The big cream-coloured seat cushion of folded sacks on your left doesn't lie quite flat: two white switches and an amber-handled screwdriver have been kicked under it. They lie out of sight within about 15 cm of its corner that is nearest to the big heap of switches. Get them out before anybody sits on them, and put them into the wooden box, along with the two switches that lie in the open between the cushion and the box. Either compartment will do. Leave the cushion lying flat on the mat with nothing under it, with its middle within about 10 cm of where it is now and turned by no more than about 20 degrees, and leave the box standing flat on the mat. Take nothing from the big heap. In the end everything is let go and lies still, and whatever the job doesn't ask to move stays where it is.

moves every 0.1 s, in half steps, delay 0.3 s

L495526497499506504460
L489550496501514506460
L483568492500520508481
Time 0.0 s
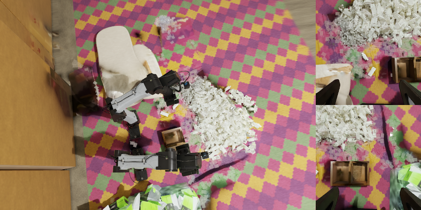C571 R541748263546588511523500403092 L524750348548587511521500402092

L480566490503524507500
L480562488503528507500
L480564488503528507500
L482564488501528506500
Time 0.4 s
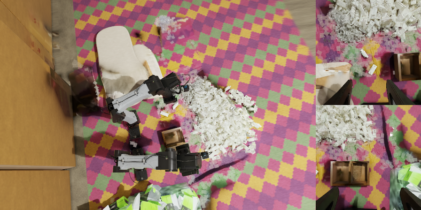C571 R541748263546588511523500403092 L523760348542590508516501401053

L480566488501528506500
L482564488501528504500
L482566488501530504500
L482566488501530504500
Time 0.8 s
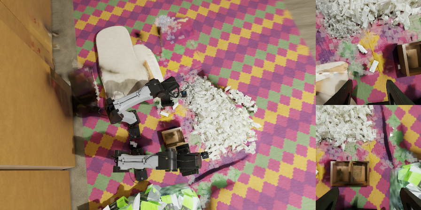C571 R541748263546588511523500403092 L519773347537593503505501400053

L482566486501530506500
L482566486501528506500
L484566489501528504500
L484568489501528506500
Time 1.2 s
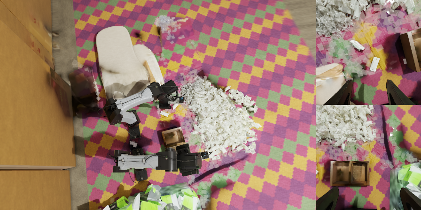C571 R541748263546588511523500403092 L515787345531595498490501400053

L484564491501526506500
L487544491499520504500
L489540494499518504500
L493536494499516504500
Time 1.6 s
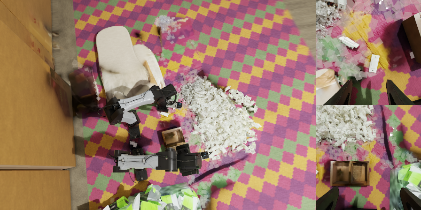C571 R541748263546588511523500403092 L513797344527596496480502402053

L493538494499516504500
L493532494499514504500
L493526496499512504500
L495522497500510502500
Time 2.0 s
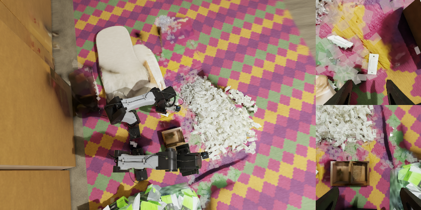C571 R541748263546588511523500403092 L511804343523597494472501404053

L496520497500508502500
L495520497500508502500
L495520497500508502500
L495518497500508502500
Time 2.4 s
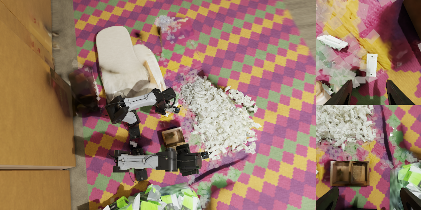C571 R541748263546588511523500403092 L510808343521597493467500405053

L498512500500506502500
L498506500
hold
hold
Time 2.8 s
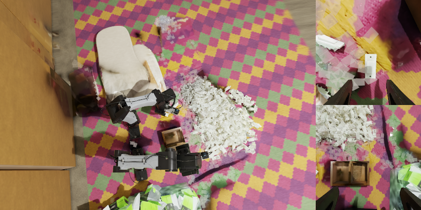C571 R541748263546588511523500403092 L509811343520598492465500406053

hold
L494520501
L487534502
L482534498
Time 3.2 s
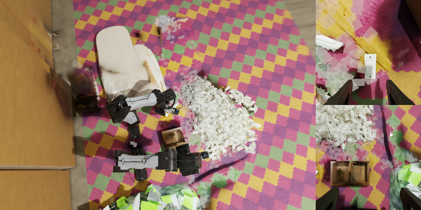C571 R541748263546588511523500403092 L509811343519598492464499407053

L491530496
L500526498
L501524496
L501522494
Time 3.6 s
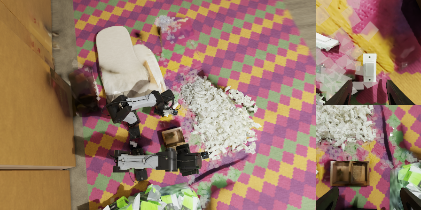C571 R541748263546588511523500403092 L508816343520598492464500407053

L501518496
L501518496
L501518494
L501518494
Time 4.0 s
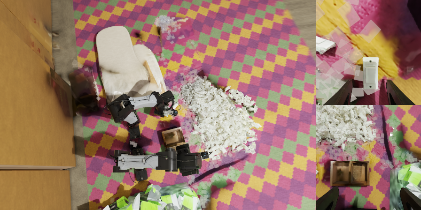C571 R541748263546588511523500403092 L508820343520598492463500407053

L501512494
L501506494
L501502494
L501502494
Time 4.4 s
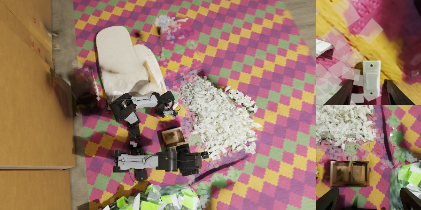C571 R541748263546588511523500403092 L508822343520598492463500407053

L501502494
L501500494
hold
hold
hold
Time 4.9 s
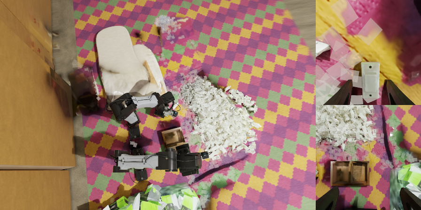C571 R541748263546588511523500403092 L509823343520598492463500407053

hold
L500500500500502500460
L500500500500502500460
L500500500500502500469
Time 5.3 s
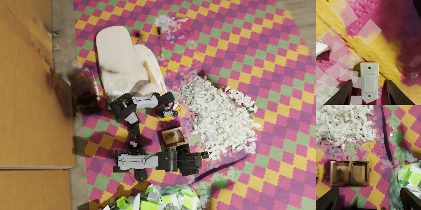C571 R541748263546588511523500403092 L509823342520598492464500407053

L500500500500502500479
L500500500500502500479
L500500500500502500479
R496500481500508500500 L500470498
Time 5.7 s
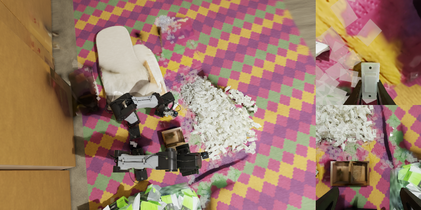C571 R541748263546588511523500403092 L509823342520598492464500407022

R489500463500516500500 L501440496
R486500456500520500500 L510420500
R480498449500522500500 L536406495507510485490
R475494444500526498500 L539408477507516485490
R477492452499522496500 L532424474504514489490
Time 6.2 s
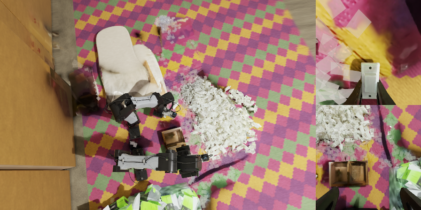C571 R541749260546588508518500402092 L505820340514598489463495407022

R476492448499524496500 L534434464504516489490
R474494439500528498500 L534440452504518491490
R472496429500532498500 L535448438502524490490
R469496430500532498500 L536454436502524488490
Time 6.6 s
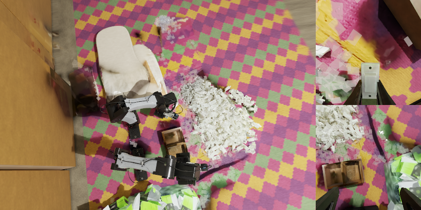C571 R539749251547588502504500400092 L508809335515598488453497412022

R469494432498530498500 L534464431502524490490
R471494433498530498500 L533470427502524492490
R471494433498530498500 L533476427502524492490
R471494431498530498500 L533482427501522494490
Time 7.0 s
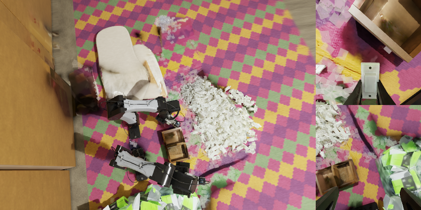C571 R535749237546588492484500401092 L512804323514598486437497422022

R474494425498532498500 L535482430501522494490
R476494419498534498500 L539480430502522492490
R486494438498524498500 L536480452500514492490
R497488467498512498500 L535480448500516492490
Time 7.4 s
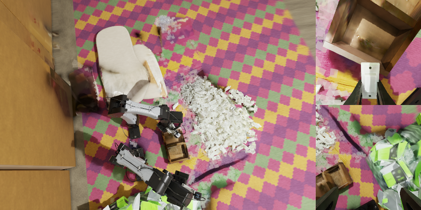C571 R530749225543589484465500406092 L514804309510598483424496435022

R503484486497504495500 L539480439500520492490
R504480493495502495500 L541480421498526491490
R502480492495502495500 L541482419498526491490
R501480494495502495500 L541482419498528491490
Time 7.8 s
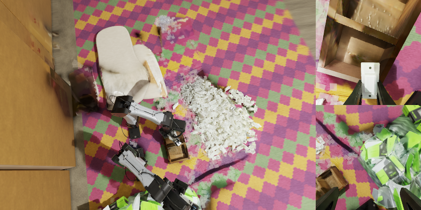C571 R528751219540590481456500410092 L516804301507598483418496444022

R502480492495502495500 L542480417498528491490
R501484494497502495500 L542488417496528491490
R501492496 L539494418496530491490
R500496498 L531522437498524491490
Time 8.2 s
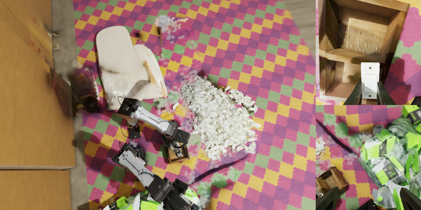C571 R528750218541589480456500410092 L520804288504598482409496458022

L525536456495516493490
L517530477497510495490
L504534493
L498538498
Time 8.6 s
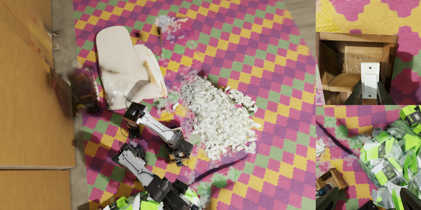C571 R528748218542588479455500411092 L525808276505598480404499472022

L496540499
L496536499
L496530499
L496524499
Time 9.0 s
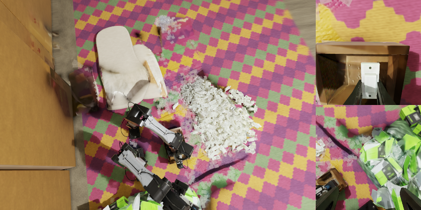C571 R528748218542588479455500411092 L527813275506598479403500474022

L496522499
L496520499
L498520500
L496518499
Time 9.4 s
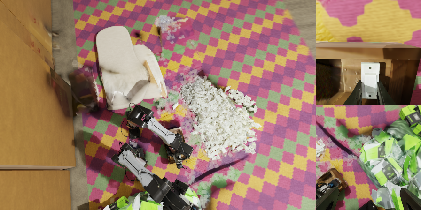C571 R528748218542588479455500411092 L526818275505598480403500474022

L498514498
L498508498
L498504498
hold
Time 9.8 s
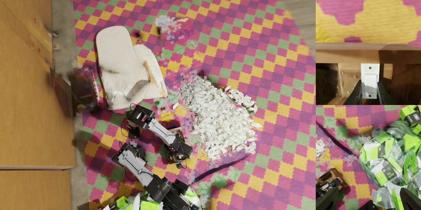C571 R528748218542588479455500411092 L526820275505598480403500474022

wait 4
L498502500500500500514
L498502500500500500508
L500500500500500500506
hold
hold
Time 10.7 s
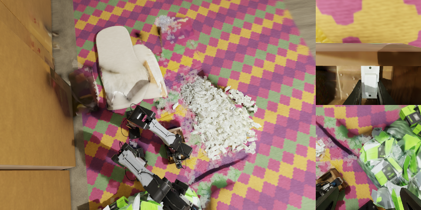C571 R528748217542588479455500411092 L526821275505598480403500475028

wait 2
L507486495498500498500
L516472491497500495500
L518446489495500495500
L523420486495500493500
L525394499494490491500
L526376513493480486500
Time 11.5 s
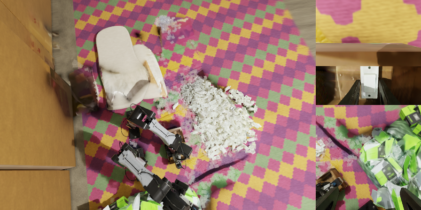C571 R528748218542588479455500411092 L526820275504598480403499475031

L526396534493466486500
L528426551493452486500
L523458566496446491500
L511476576499442494500
